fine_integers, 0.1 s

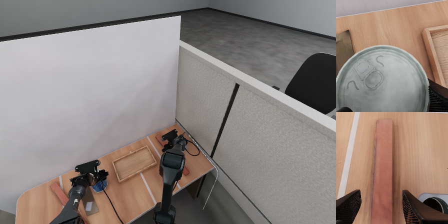R 358 -384 59, 51 4 -86, 7 -100 0, 55. L 361 98 97, 49 -8 -87, -14 -99 1, 82. Camera -177 -71 973, 63 -36 -69, -49 -87 0
35839,-38391,5874,-30048,-1091,-8359,5547,36115,9751,9731,29885,-2080,7914,8196

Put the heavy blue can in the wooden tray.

35956,-38193,5967,-30063,-1126,-8369,5546,37353,9638,12845,29513,-2075,9094,4070
